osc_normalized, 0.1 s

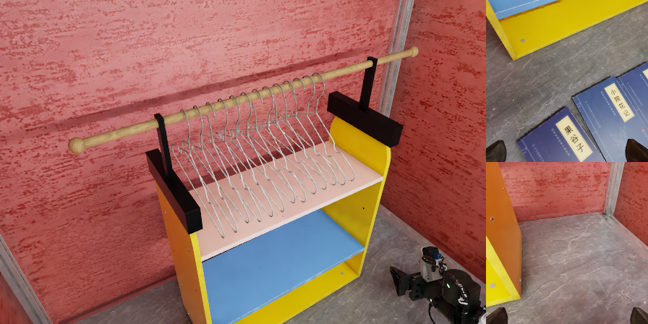R 374 -348 112, 95 -22 -23, -23 -97 -1, 93. L 253 218 206, 53 -42 -74, -47 -87 16, 93. Camera -2 351 952, 73 -37 -57, -47 -88 -3

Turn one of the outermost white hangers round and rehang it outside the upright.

[-0.048, 0.027, 0.025, 0.005, 0.019, 0.047, -0.51, 0.024, -0.022, 0.168, -0.052, -0.147, 0.023, -0.49]
